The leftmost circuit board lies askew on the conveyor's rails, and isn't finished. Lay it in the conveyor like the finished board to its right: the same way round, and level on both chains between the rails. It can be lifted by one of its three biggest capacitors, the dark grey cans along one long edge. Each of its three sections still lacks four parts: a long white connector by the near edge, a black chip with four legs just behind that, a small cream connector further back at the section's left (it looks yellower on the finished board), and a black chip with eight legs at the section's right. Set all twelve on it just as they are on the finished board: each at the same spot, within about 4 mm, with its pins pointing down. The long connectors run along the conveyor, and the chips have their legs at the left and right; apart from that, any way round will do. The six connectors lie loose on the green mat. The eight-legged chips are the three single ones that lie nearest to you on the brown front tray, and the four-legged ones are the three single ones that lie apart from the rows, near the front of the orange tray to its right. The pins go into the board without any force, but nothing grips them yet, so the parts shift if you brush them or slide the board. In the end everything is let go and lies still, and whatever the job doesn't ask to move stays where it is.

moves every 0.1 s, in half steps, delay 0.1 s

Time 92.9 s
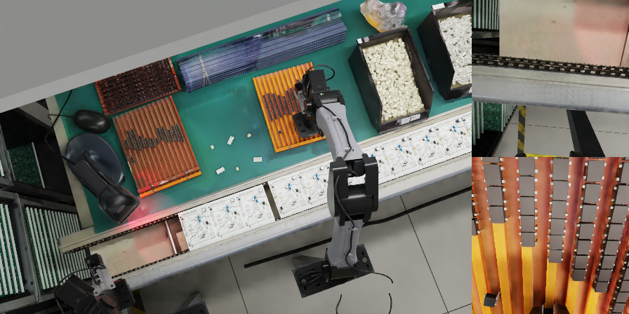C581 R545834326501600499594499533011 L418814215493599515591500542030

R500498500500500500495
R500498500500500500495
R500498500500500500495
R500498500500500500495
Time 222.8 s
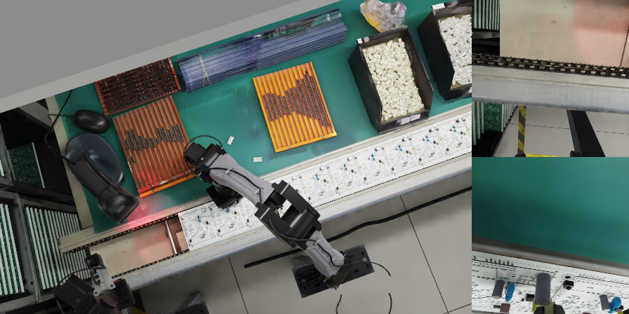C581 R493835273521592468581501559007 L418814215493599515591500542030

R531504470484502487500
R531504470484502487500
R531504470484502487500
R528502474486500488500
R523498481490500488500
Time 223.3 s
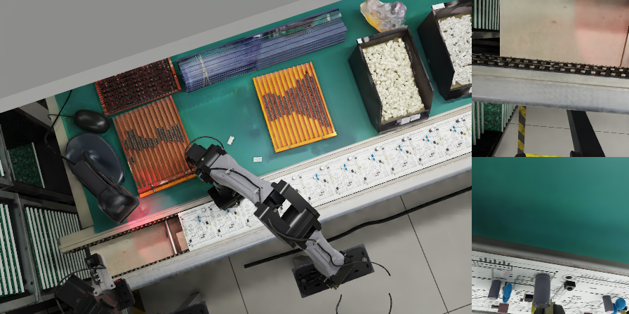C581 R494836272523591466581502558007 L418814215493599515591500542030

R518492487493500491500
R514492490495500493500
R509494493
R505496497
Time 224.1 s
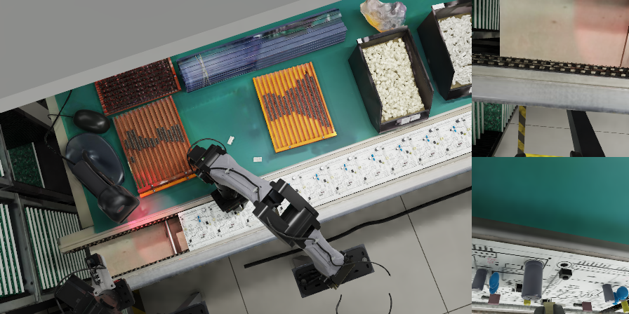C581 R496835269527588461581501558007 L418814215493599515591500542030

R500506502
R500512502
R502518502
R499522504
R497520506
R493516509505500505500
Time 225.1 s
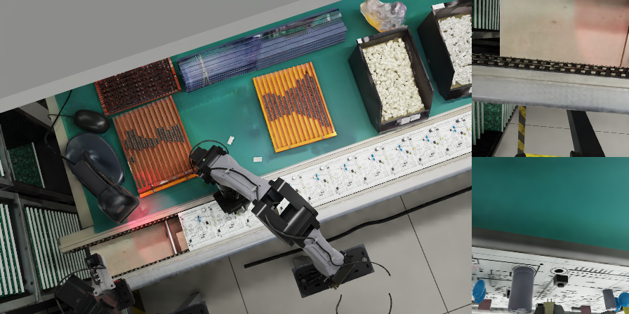C581 R498837268528587460582500558007 L418814215493599515591500542030

R491508509505500505500
R493506505
R495504503
hold
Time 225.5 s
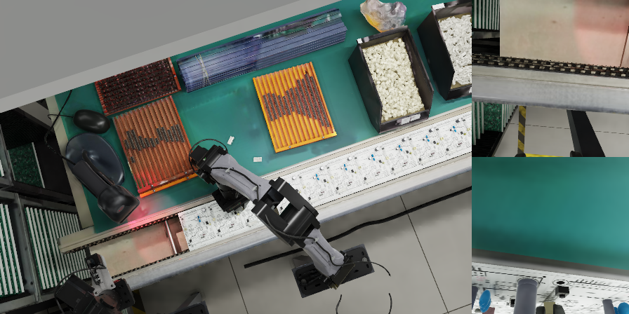C581 R497838270526589462582501558007 L418814215493599515591500542030

hold
R500502500500498500514
R500502500500498500512
R500500500500498500508
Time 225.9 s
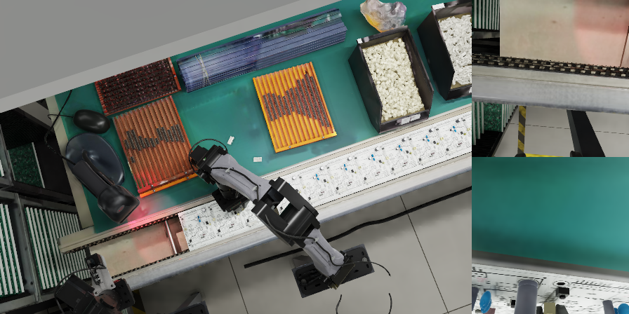C581 R497838270526589462582501558015 L418814215493599515591500542030

hold
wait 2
R500450500
R498400500
R502394514512504500500
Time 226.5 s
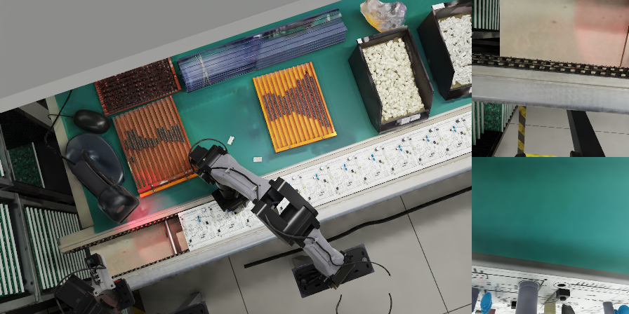C581 R497837270526588461581501558018 L418814215493599515591500542030

R508404525528508502500
R520428529540514502531
R523448536548518501531
R520468541554522502517
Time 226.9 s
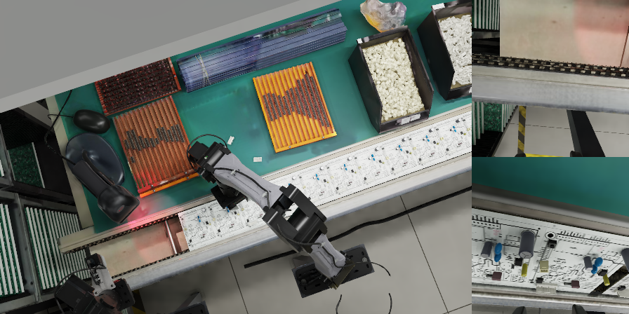C581 R497827272525592469582497557040 L418814215493599515591500542030

R511478550560524507500
R506478557565524512500
R501476563568524516500
R495474564568524520500
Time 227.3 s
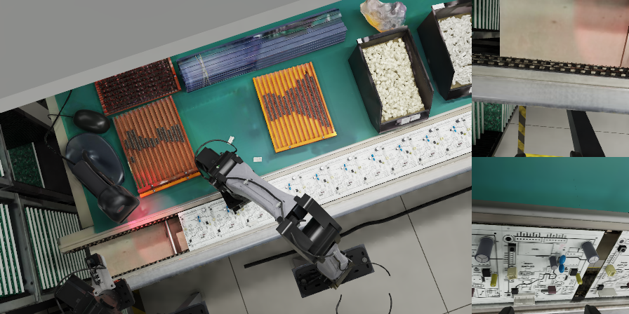C581 R503827276525596487587484548049 L418814215493599515591500542030

R490474565569524522500
R488474565569524524500
R486472567569524526500
R486468571571524529500
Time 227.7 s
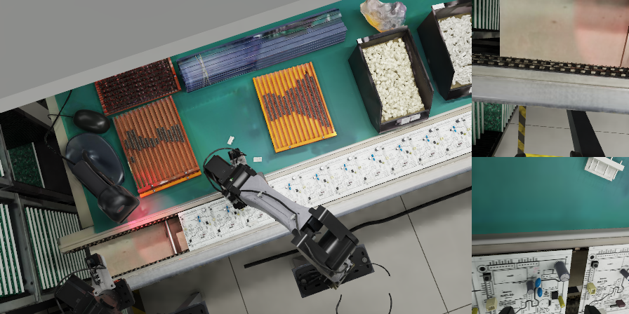C581 R506828281520597509591478535049 L418814215493599515591500542030

R483466572570524533500
R483464572570522535500
R481462572571522537500
R479460574571522541500
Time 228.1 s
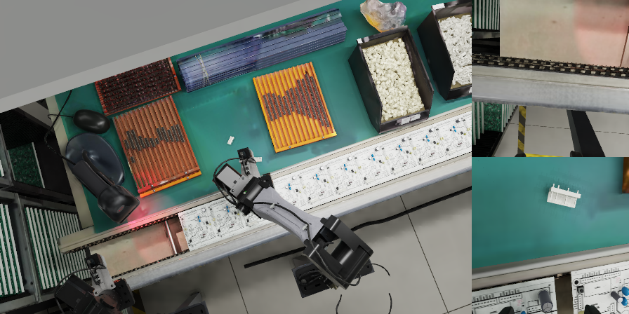C581 R509829286515594531595477523049 L418814215493599515591500542030

R479458576571522543500
R474458577570520545500
R475458575568518544500
R472452569559516541500
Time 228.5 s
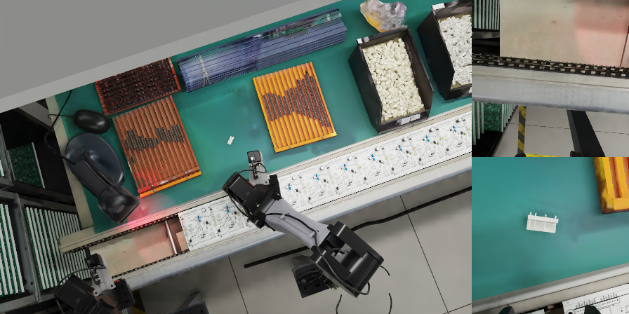C581 R511832290509586550598482513049 L418814215493599515591500542030

R470448564549514536500
R469444562540512532500
R476452555534510527500
R487462549527510522500
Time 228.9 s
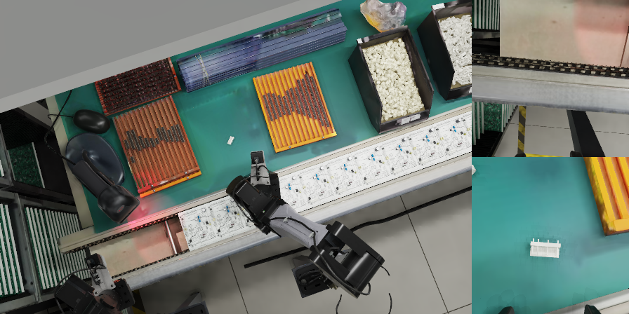C581 R510833294502579561599490509049 L418814215493599515591500542030

R491470545526510518500
R492474543522508515500
R492476537520506513500
R491472531519506511500
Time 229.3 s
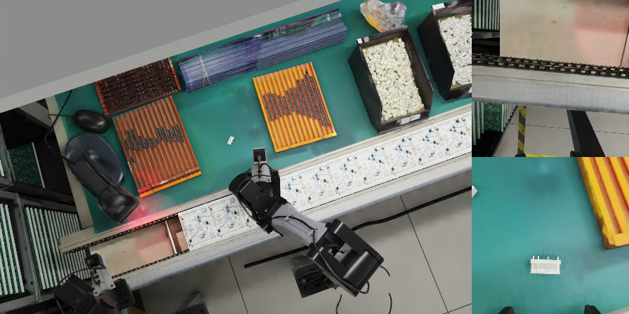C581 R510833297500576565600494507049 L418814215493599515591500542030

R490470527519504511500
R490470527517504511500
R490470525517506511500
R490470525517506511500
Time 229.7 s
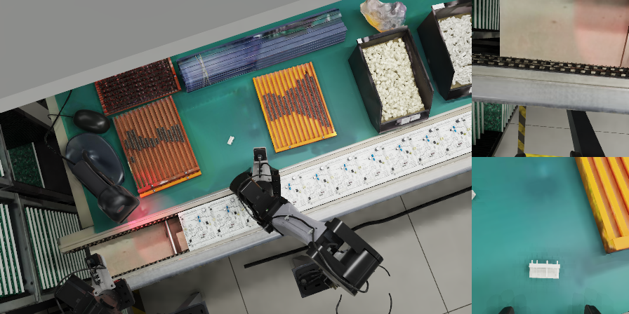C581 R510833297500575566600495507049 L418814215493599515591500542030

R493472523515506508500
R495478518511504508500
R496484512507504505500
R497488506503502505500
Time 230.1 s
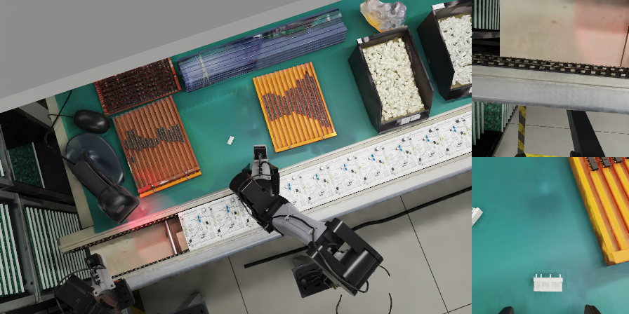C581 R509831300499572569600497505049 L418814215493599515591500542030

R498492502
R498492502
R498492502
R498494502
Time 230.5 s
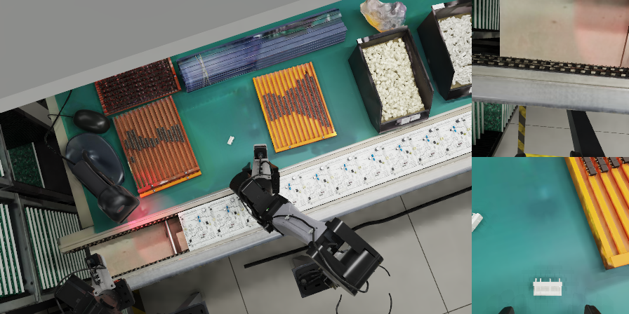C581 R509830300499571570600497504049 L418814215493599515591500542030

R498496500
hold
hold
hold
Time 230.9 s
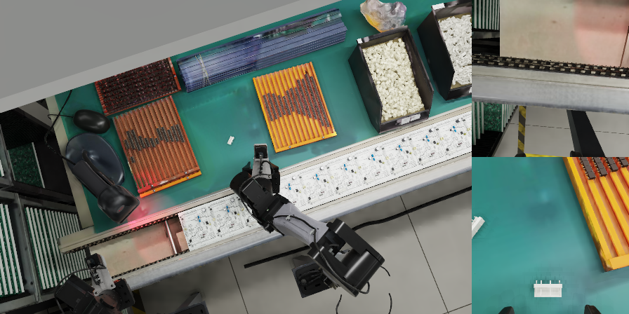C581 R509829301499571571600498504049 L418814215493599515591500542030

hold
R497510506
R498518512
R496522516
R494528513
R493534507498494498500
R491534505498494498500
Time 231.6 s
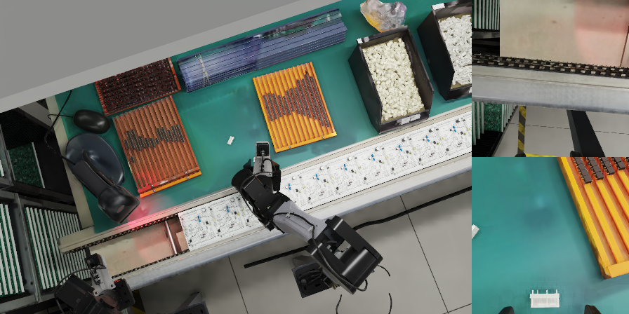C581 R510830303499570571600500502049 L418814215493599515591500542030

R494534501498494498500
R496536497497494495500
R499536494495496495500
R501532494495496493500
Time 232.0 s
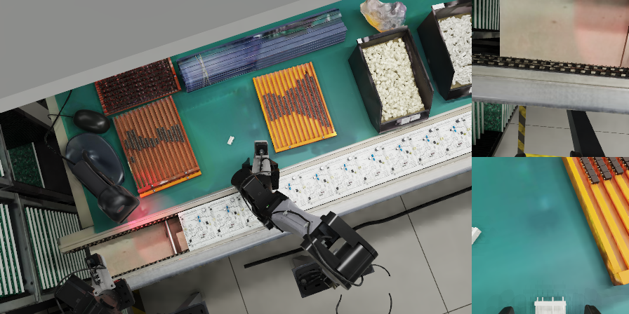C581 R509832304498569572600501502049 L418814215493599515591500542030

R501530492495496493500
R501526494495496495500
R501526492495496495500
R501526492495496495500
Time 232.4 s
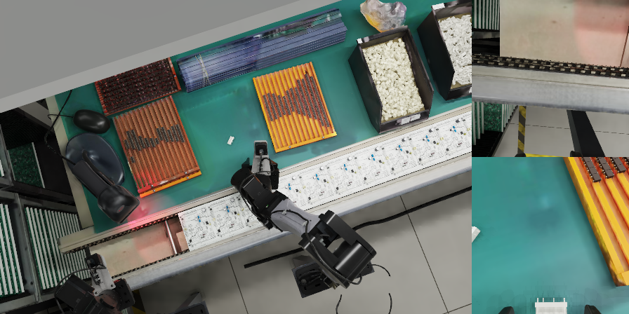C581 R508832304498569572600501502049 L418814215493599515591500542030

R501526492495496495500
R503524492495496495500
R501514494497496495500
R500506498
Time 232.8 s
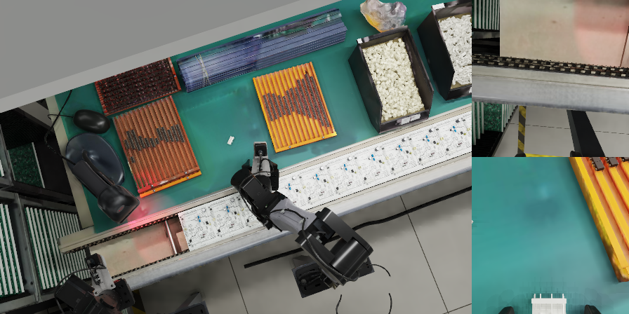C581 R509835303498571571600499504049 L418814215493599515591500542030

hold
hold
hold
hold
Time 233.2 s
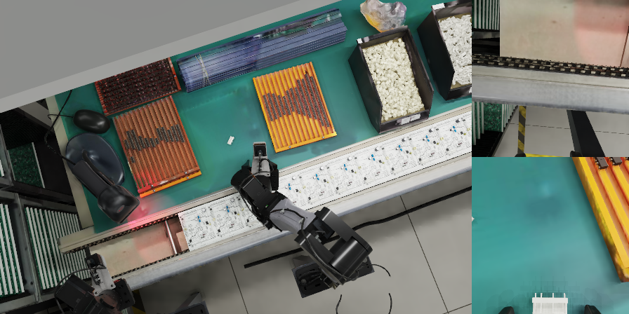C581 R509836303498571571600498505049 L418814215493599515591500542030

R500500500500500500495
R500500500500500500495
R500500500500500500492
R500500500500500500492
R500500500500500500492
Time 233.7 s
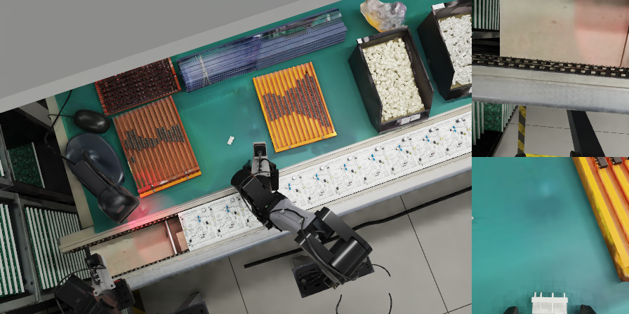C581 R509836303498571570600498505041 L418814215493599515591500542030

R500500500500500500492
R500500500500500500492
R500500500500500500492
R500500500500500500492
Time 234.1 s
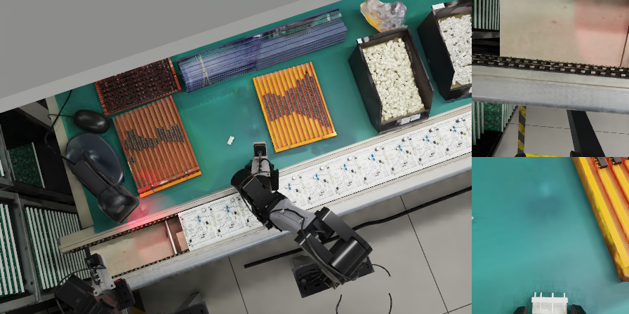C581 R509836303498571570600498505030 L417814215493599515591500542030

R500500500500500500492
R500500500500500500492
R500500500500500500492
R500500500500500500495
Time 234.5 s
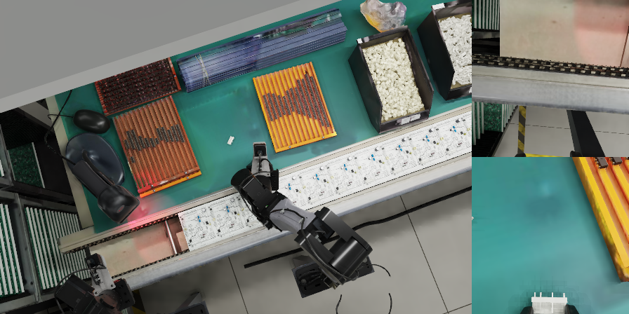C581 R509836303498571570600498505023 L417814215493599515591500542030

R500500500500500500495
R500450502500500500506
R497402504
R483390481501494496500
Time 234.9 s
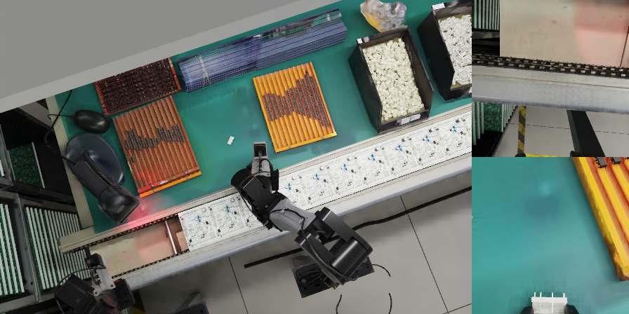C581 R509835303498572570600497505023 L417814215493599515591500542030

R463392466503486494500
R458428439498482486500
R459462421496478475500
R461468423498478475500
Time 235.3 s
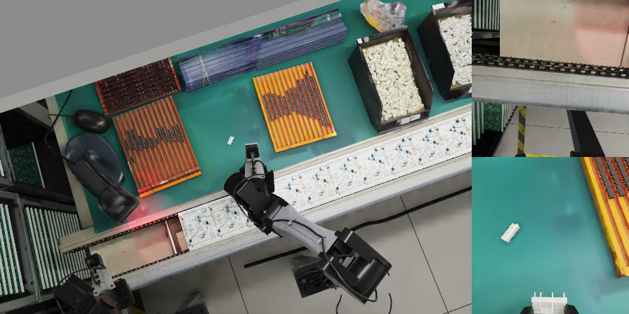C581 R502822298493571570599496514023 L417814215493599515591500542030

R464464432503480480500
R461470436505480482500
R459476435508480485500
R455484435508480485500
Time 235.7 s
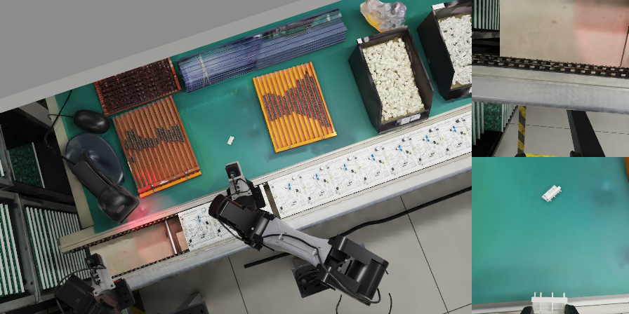C581 R495822285490574567594485530023 L417814215493599515591500542030

R453484434509480483500
R451484436507482481500
R454482439509482483500
R473480462515458456500
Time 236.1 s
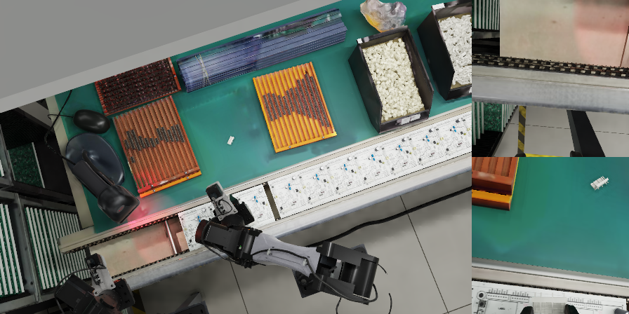C581 R486822274486574566587477545023 L417814215493599515591500542030

R494482483523432429500
R506482501528410403500
R506482503532394392500
R502480502533386384500
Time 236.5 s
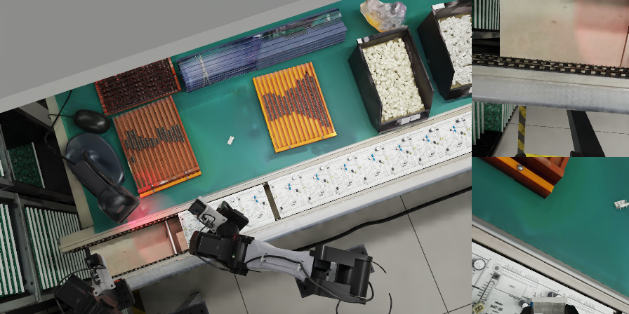C581 R483822270486574566558452566023 L417814215493599515591500542030

R500480502534382382500
R500482502532380379500
R500482500532378379500
R498482500532378379500
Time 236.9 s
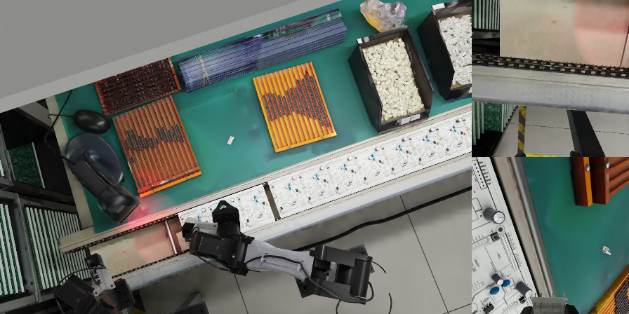C581 R483822270486573567483431571023 L417814215493599515591500542030

R498482500532378379500
R498482500532378379500
R498482500532378379500
R481482477526402407500
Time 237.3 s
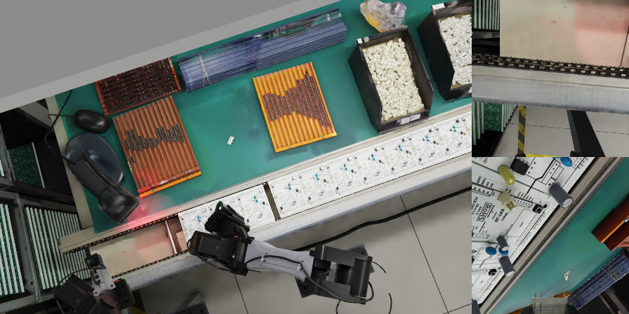C581 R483823269486572568418453532023 L417814215493599515591500542030

R463484452520426432500
R449486434515446456500
R448490428511458465500
R458492431511466469500
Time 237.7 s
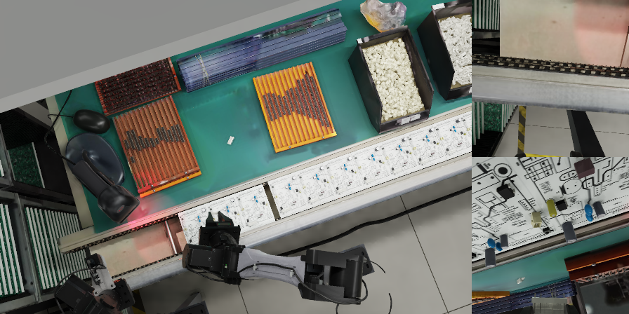C581 R476823262480572567402480493023 L417814215493599515591500542030

R461494434512470473500
R461500434512470475500
R465504438512472475500
R473502452511478479500
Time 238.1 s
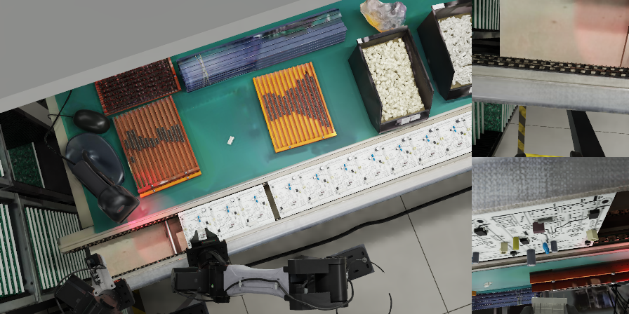C581 R468825250476572565404490475023 L417814215493599515591500542030

R483510465511486483500
R491516476510490487500
R494520483508494489500
R494510487507494491500
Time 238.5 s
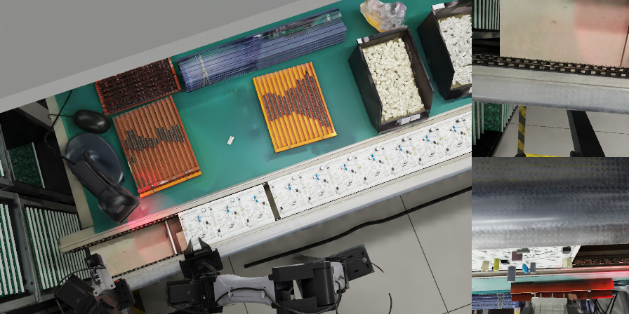C581 R465829245476573564406497467023 L417814215493599515591500542030

R491506491507496497500
R489502492506498499500
R491504493506498501500
R493506493506498499500
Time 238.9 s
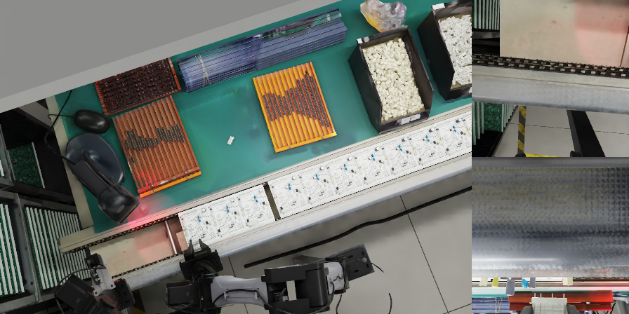C581 R465833244477573564406499466023 L417814215493599515591500542030

R495502495506498499500
R499504496506498499500
R501508496507498497500
R503506496507498497500
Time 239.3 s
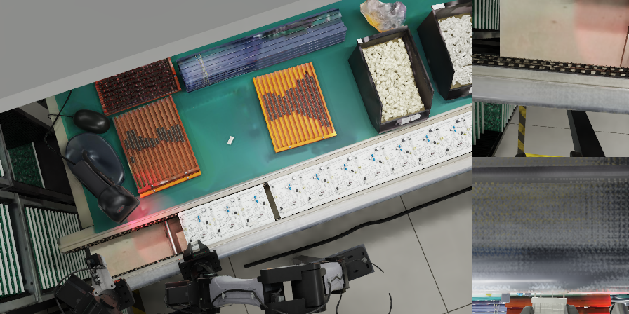C581 R464835244476573564406498466023 L417814215493599515591500542030

R507504497507498495500
R508500497507498495500
R508498497507498495500
R510498498507498493500
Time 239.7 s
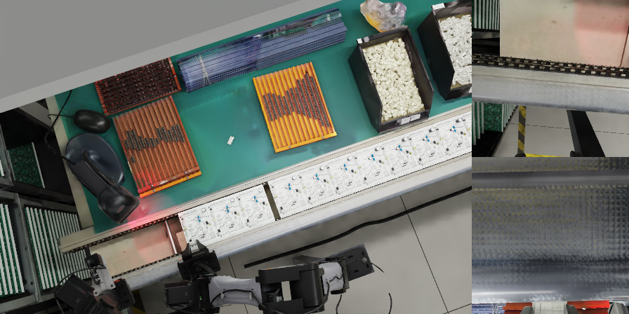C581 R463835244475573564406497466023 L417814215493599515591500542030

R512498498507498493500
R510500498505498493500
R510500499505500495500
R510502501503500494500
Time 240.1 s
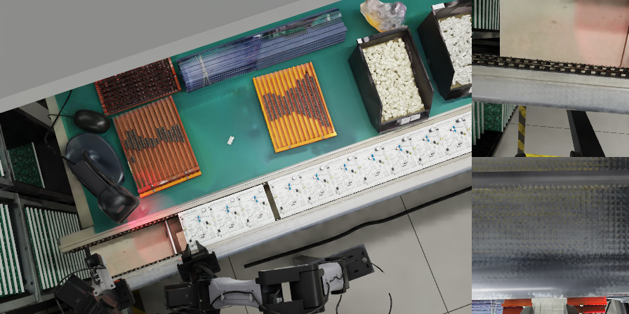C581 R463835243474571565406498465023 L417814215493599515591500542030

R510502501
R506502501
R504502501
hold
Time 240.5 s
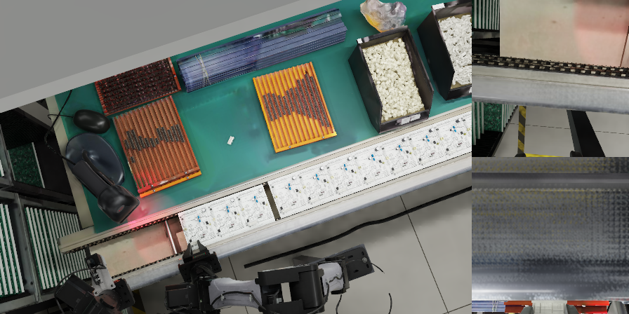C581 R464835243476571566406500465023 L417814215493599515591500542030

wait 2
R500506500
R500512500
R500518498
R498520498
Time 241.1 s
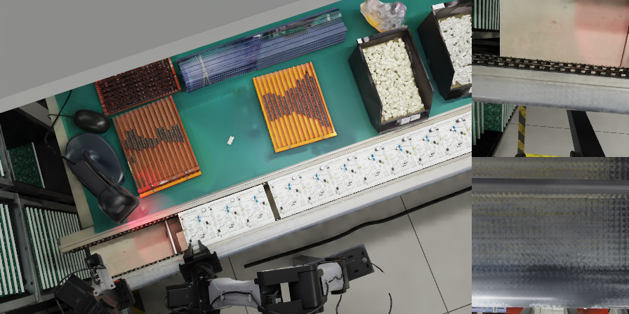C581 R465836243477571566406502465023 L417814215493599515591500542030

R492512499
R488504498499500508500
R488502498497500508500
R488502498497500506500
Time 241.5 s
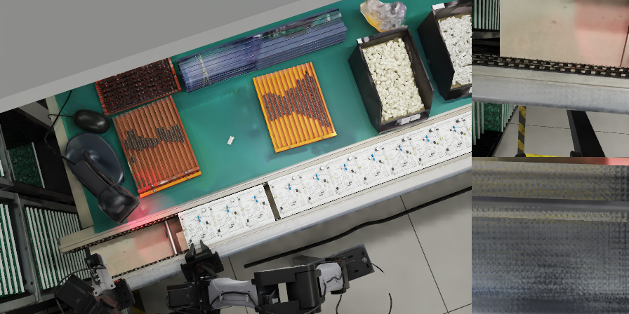C581 R466838244478571567406504465023 L417814215493599515591500542030

R488502496497500506500
R488502496497500508500
R488502496497500506500
R490502497
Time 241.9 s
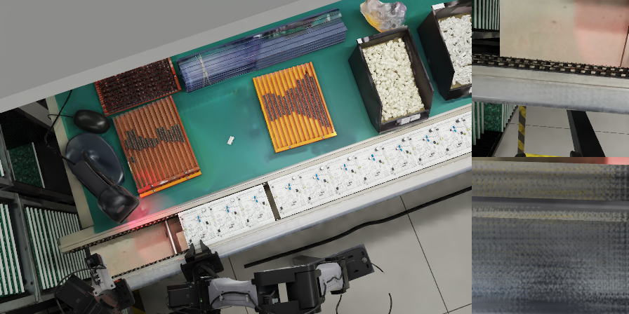C581 R465838244477571567406503465023 L417814215493599515591500542030

R494502497
R494502497
R494502497
R496502497
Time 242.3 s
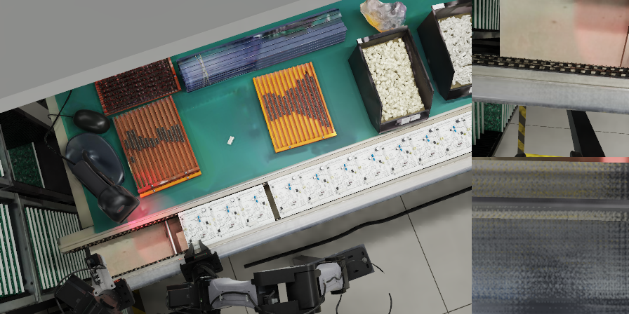C581 R465838244477571567406502465023 L417814215493599515591500542030

R496502497
R496502497
R496502497
R496502497
R496502497
hold
R498500500498500502514
R496500499498500502512
R498500500500500500508
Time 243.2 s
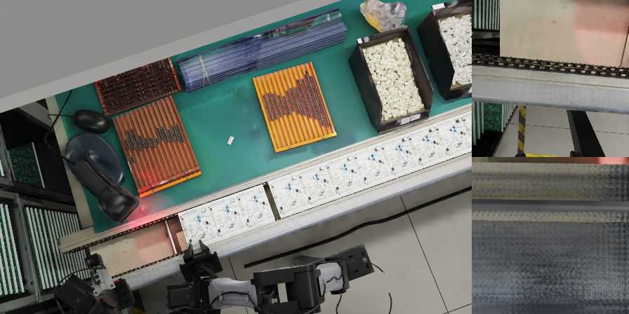C581 R464838243476571566406500465030 L417814215493599515591500542030

R506500501
R508500503
R508500503
R506450503
R503400505
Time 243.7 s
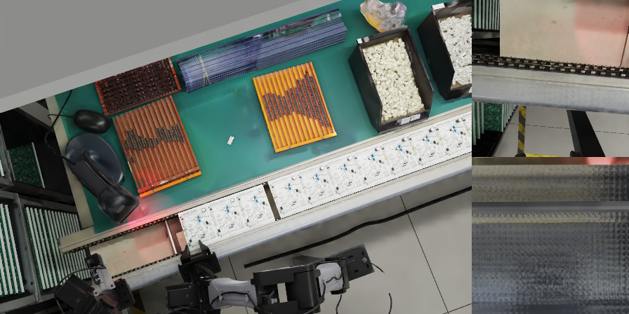C581 R463838243475571565406499465034 L417814215493599515591500542030

R511396532494506499500
R521398560487512508500
R533420580482514510500
R541446591479516507507
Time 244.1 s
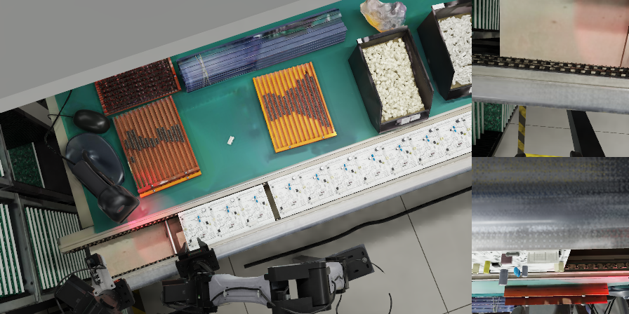C581 R463828247476575562405496468034 L417814215493599515591500542030

R544466583477514503507
R545474579473512502505
R541466577473514506500
R538454574473514508500
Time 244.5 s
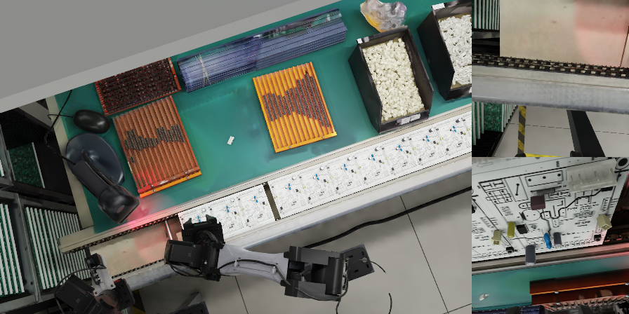C581 R468825262482582554402491481041 L417814215493599515591500542030

R532444569474514510500
R524456568476516513500
R522472570476518515500
R520486556480516511500
